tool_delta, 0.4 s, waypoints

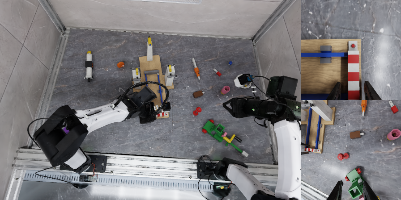R 322 631 212, -33 86 40, 94 26 23, 33. L 28 799 215, 47 88 6, 12 0 -99, 35. Camera 829, 1 94 34, 100 -1 0

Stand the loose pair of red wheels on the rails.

R500500500500500500499 L504500499500502501501
